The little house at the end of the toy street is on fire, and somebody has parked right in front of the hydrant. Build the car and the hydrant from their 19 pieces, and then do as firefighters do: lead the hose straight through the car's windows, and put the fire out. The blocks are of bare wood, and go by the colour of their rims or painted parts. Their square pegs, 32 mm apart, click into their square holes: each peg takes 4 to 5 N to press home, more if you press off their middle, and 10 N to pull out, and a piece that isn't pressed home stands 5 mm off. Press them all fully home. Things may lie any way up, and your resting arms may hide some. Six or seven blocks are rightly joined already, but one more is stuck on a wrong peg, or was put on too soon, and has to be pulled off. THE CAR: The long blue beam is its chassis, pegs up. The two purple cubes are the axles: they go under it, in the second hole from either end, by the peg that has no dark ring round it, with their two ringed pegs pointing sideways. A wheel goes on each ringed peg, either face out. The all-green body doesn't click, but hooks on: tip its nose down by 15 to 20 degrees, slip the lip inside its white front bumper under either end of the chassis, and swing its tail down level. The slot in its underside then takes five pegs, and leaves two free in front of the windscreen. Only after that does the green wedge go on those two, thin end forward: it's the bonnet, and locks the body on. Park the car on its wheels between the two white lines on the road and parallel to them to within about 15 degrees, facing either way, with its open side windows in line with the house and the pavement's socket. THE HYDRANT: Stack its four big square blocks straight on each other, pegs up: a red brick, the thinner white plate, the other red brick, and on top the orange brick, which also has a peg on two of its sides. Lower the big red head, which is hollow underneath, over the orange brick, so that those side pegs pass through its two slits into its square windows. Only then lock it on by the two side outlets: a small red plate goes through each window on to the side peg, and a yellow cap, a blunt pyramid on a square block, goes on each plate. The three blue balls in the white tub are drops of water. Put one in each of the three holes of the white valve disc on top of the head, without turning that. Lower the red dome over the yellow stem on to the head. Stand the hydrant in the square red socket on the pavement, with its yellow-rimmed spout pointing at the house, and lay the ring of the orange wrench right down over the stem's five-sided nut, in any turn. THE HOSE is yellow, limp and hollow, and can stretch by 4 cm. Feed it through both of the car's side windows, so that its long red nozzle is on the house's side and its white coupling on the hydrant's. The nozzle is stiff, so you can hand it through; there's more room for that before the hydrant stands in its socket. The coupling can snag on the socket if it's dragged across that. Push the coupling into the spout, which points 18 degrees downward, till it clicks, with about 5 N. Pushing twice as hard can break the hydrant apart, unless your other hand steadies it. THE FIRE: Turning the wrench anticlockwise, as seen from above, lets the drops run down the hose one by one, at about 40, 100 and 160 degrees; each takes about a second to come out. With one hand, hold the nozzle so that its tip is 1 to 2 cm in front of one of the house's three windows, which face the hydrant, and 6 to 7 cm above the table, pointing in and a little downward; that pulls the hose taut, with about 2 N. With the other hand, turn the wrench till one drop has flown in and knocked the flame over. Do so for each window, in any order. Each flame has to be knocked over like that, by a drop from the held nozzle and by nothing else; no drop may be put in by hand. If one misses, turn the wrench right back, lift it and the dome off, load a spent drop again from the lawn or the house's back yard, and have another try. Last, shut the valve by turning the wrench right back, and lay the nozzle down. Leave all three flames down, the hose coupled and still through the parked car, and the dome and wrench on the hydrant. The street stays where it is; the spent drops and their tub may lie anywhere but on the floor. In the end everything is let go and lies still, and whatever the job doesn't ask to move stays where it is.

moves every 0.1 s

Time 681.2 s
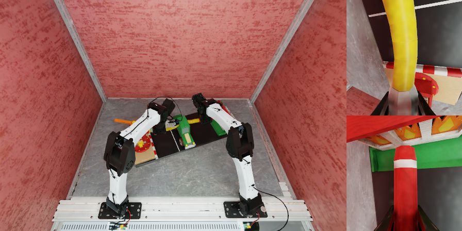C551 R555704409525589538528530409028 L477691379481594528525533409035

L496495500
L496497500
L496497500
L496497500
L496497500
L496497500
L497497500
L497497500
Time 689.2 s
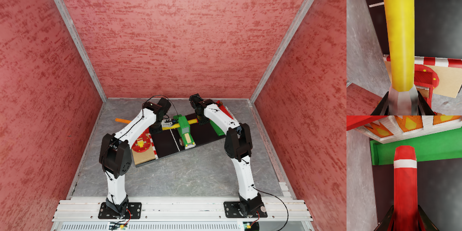C551 R551703408525589538528531409028 L473688377481594528525532409035

L499498500500500500515
L499499500500500500514
L495500496
L491502493497499502500
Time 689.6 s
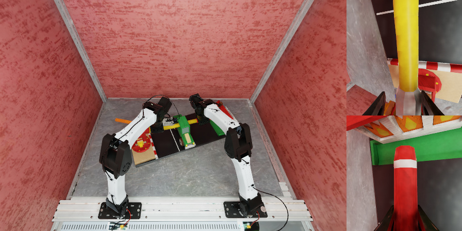C551 R551703408525589538528531409028 L475688379484593532525535410049

L490502492496499503500
L490502492496499503500
L489502492496499503500
L489502492496499503500
L489502492496499503500
L489502491496499503500
L489503491496499503500
L490503491496499503500
L490502491496499503500
L490502491496499503500
L490502491496499503500
L491502491496499503500
L491502491496499503500
L491502492496500503500
L492502492497500503500
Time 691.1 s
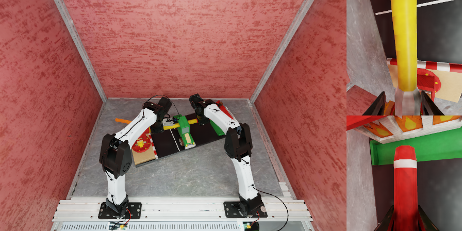C551 R551704408525589538528531409028 L475688379484594531525535410049

L492502492497500503500
L492502493497499503500
L492502493497499502500
L492502492497499502500
L493502492497499502500
L492502492497499503500
L492502493497499503500
L492502493497499502500
L492502493497499502500
L493502492497499502500
L492502492497499502500
L495489489497499503500
L498476485497499502500
